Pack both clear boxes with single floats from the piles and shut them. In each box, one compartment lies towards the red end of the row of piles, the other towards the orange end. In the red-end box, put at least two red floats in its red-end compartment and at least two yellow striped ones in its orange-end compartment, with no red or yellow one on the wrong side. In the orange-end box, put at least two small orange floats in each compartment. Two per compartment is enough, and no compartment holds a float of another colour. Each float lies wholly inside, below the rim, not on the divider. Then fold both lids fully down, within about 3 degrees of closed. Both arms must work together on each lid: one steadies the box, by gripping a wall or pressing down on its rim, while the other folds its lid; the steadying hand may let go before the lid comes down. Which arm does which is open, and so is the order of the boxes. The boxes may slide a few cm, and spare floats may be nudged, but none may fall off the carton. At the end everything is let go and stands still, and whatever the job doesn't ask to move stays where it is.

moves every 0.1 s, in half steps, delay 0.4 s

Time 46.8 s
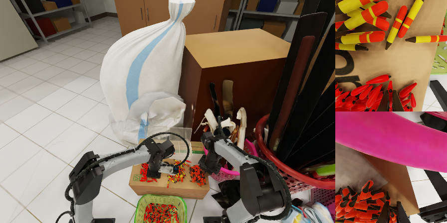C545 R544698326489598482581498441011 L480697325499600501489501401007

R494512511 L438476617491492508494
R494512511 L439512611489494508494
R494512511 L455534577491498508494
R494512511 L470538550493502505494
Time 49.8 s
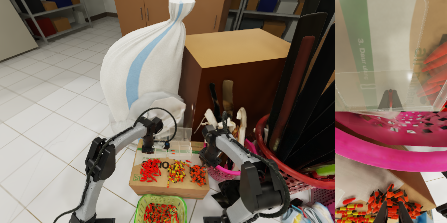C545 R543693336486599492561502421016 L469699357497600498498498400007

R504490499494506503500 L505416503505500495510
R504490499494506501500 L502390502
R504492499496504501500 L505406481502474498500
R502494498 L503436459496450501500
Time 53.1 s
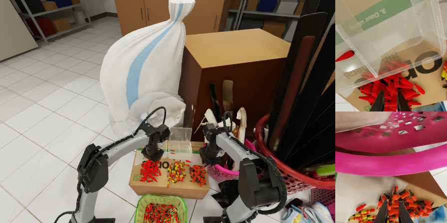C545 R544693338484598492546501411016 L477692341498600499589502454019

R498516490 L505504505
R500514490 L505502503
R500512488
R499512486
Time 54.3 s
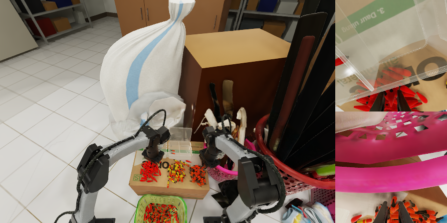C545 R544698337484598492544500410016 L477695341499600500589501454019

R495500497 L500500500500498500482
R498500498500500500484 L500500500500500500494
R498500500500500500484 L500500500500500500494
R500498502500500500495 L500482500500500500494
L500464500
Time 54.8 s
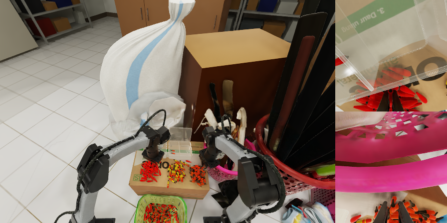C545 R543698337484598491544499410016 L477695341499600500589501455007

R503480504 L498442502500504500494
R507462505 L499424508500508500494
R512426510 L485440531500542500494
R517398515504498501496 L468464548498576502494
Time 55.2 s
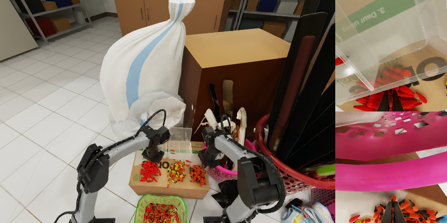C545 R543698336484598491545499410004 L477695341498600500589501455007

R495396527520490496496 L454494569497612507494
R471406532533480492496 L443514588496632509494
R433436547552468484496 L453530576494622511494
R407456568568462482496 L463536555494606509494
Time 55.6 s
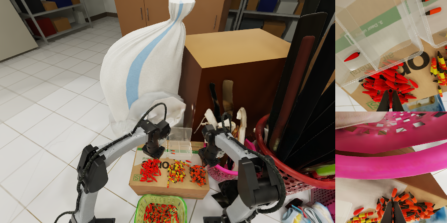C545 R543693338484598491544499410004 L479684344501600503585500447007

R400472587577464478496 L478528526494574509494
R406478598581470475496 L486518515495546505494
R436486593567482480496 L492514510497526505494
R459490587556490486496 L491514508497514505494
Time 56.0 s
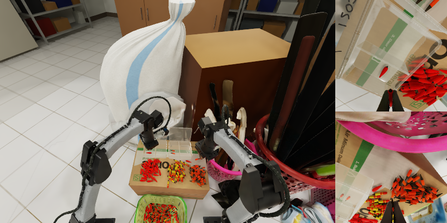C545 R537682343489599504555510417004 L471684356502600503548502412007

R483506574537498491496 L491514508497508505494
R495520560523500494496 L491514508497504505494
R498512543516500497497 L493514507
R499500531514500499497 L493512505
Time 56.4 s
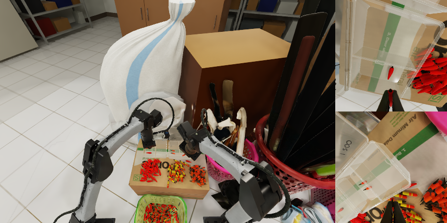C545 R521682351495594533572526436004 L470685358501600502526502404007

R498490523512498500496 L496506503
R500488520510498500497
R501488518510498500496
R501488516508498499497
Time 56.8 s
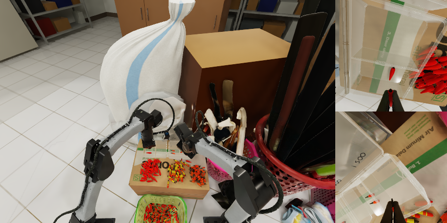C545 R520686357498591540573529438004 L470686358499600501524502403007

R502490514508500499497
R502492510
R501494508
R501496504
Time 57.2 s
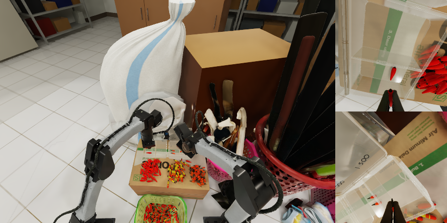C545 R519686358497591542573531439004 L469686359499600501524501403007

R500496502
hold
hold
R501500496497494492497 L500512500
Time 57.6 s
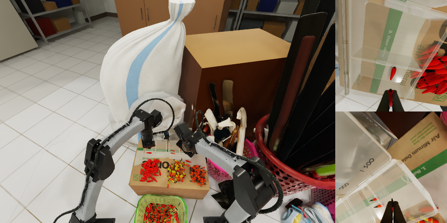C545 R519685359498589545574532440004 L469686359499600501524501403007

R503500491495486485497 L500522500
R504514491491478473497 L500542500
R504526491486470466497 L498558500
R502546500486474470497 L500554502
R503560504488480476497 L503542508
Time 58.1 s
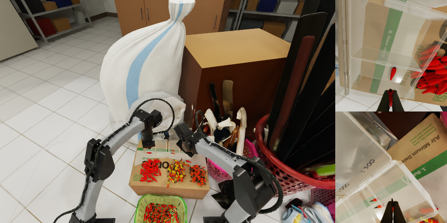C545 R520685359499589545575531441004 L469687359499600501524501403007

R501554508493488485497 L506524509505500495494
R500548512497492492497 L503512508
R499534506499496496497 L501506504
R498524502 L500504502
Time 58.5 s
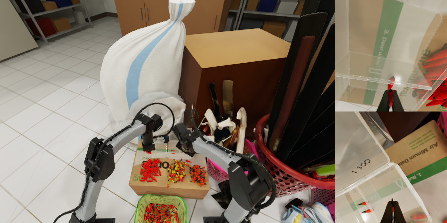C545 R521688359505591542583520447004 L468694358497600499524499403007

R500516500 L495482497500500498514
R502514498 L490460492500500498512
R503490495495498497514 L485420482500500498510
R503466493495498497513 L484382477
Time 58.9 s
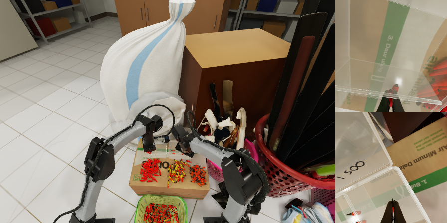C545 R521694361507591540586514452004 L469696359498600501524501403007

R496426466499486492510 L482372479504498491500
R487390441502472489500 L480374477506496487500
R479402404509454482500 L469410485508488468500
R468424382512438477500 L467444500511480451500
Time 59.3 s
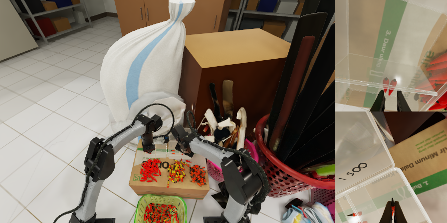C545 R520694361507591541587514452011 L468694358497600499524500403019

R475500397511438472500 L462466515515470426500
R486566421508442468500 L473468540524464406500
R493586471506462475500 L484464558527462389540
R490568510508476488500 L494452570531462377540
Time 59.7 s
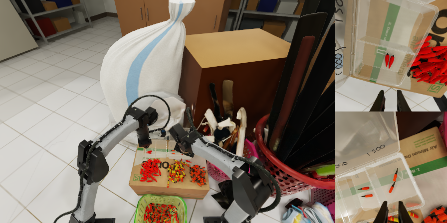C545 R517681353505589545593512466016 L464680357504600502528501404019

R481524530512488500500 L507446574528468373523
R482508524511492502500 L515440572526472371500
R490500512507496503500 L546438577525482382500
R495502505 L570438575525490392500
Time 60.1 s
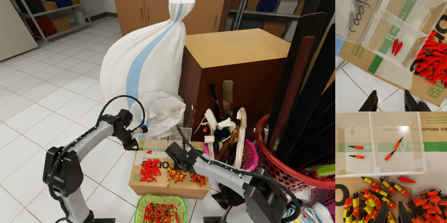C545 R516689339505588546600498492016 L453681357533594507546490412037

L583442568524498418500
L581454554520502440500
L561452532517506460500
L539450515518506474500
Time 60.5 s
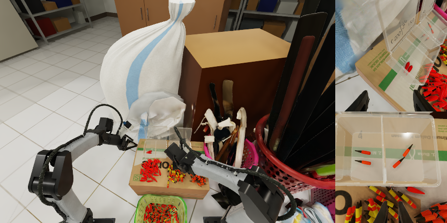C545 R514692342502586551600498498016 L450684367576559527555463426060

L519456507515506483500
L514470499512506490500
L511478496509506492500
L511482494507506495500
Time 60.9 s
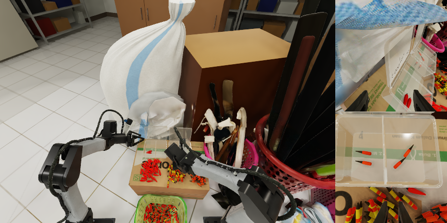C545 R513692342502586552600499498016 L459682375588536532547452426060

L509486492505506495500
L507490495506504497500
L505494495
L504494497
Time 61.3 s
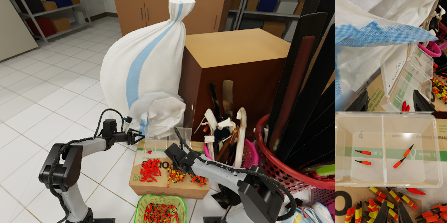C545 R513692342502586551600499498016 L460680376589532533545452424060

L502494500
L500496500
L498496500
L500496500
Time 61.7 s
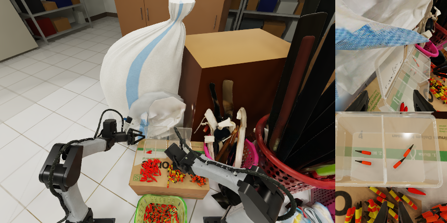C545 R513692342502586551600499498016 L461678375590529532542453422060

L500496500
hold
hold
hold
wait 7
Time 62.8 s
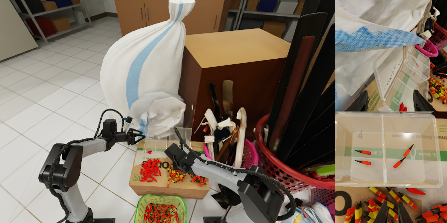C545 R513692342502586551600499498016 L461678375590529532542454422060

R500502502
R501506506
R500514510
R499518514
R499520518
R498520521
R495514519
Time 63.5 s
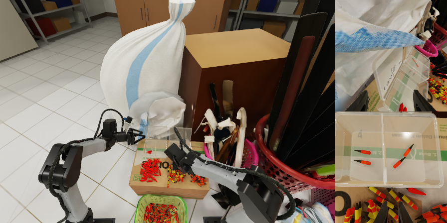C545 R513692342502586551600498498016 L461678375590529532542454422060

R493510518
R492504512
R493500507
R495500505
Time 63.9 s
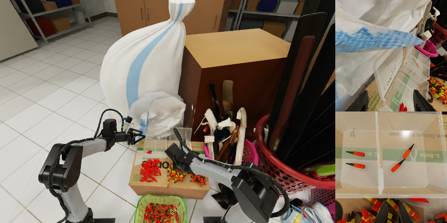C545 R514696344504586551600497497016 L461678375590529532542454422060

R494500503
R494500503498498502484
R496500503498498502484
R496500501
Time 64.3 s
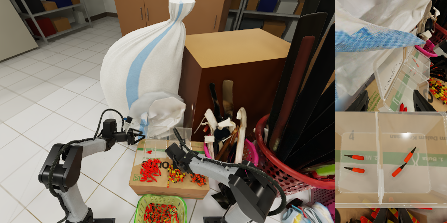C545 R514698346504586551600497497016 L461678375590529532542454422060

R496498501
R496498501
R496498501
R496498501
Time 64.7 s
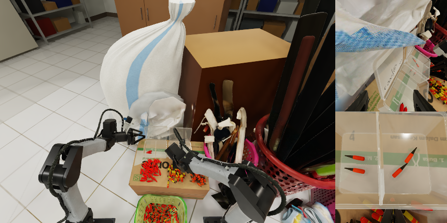C545 R514698346504586552600497498004 L461678375590529532542454422060

R496482491
R496464478
R497434462498496500497
R499404449500496498497
R501400469494474489497
R510418490488456476497
R524456522476424458497
